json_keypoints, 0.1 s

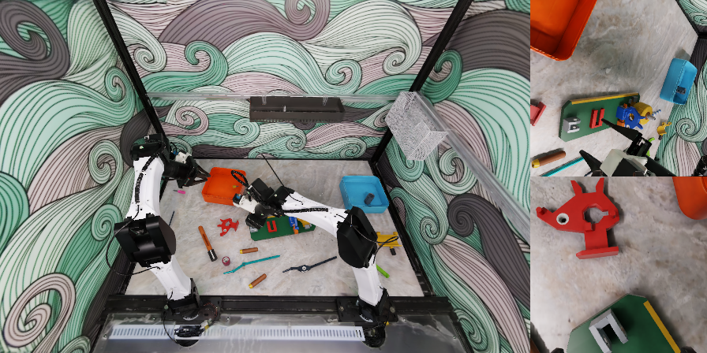R 308 105 110, 22 42 -88, 93 -36 6, 67. L 378 272 276, 33 -64 -69, 32 -61 72, 20. Camera -135 54 887, 65 0 -76, 1 -100 1
{"right": {"points": [281.5, 54.4, 215.5, 267.6, 120.7, 107.2, 348.9, 89.1, 112.6]}, "left": {"points": [338.5, 349.6, 359.1, 384.2, 260.1, 290.6, 371.4, 284.5, 261.7]}}

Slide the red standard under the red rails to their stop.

{"right": {"points": [288.6, 78.8, 201.4, 261.6, 141.5, 93.3, 346.4, 117.7, 94.2]}, "left": {"points": [338.3, 349.5, 359.3, 384.1, 259.9, 290.9, 371.3, 284.5, 261.9]}}
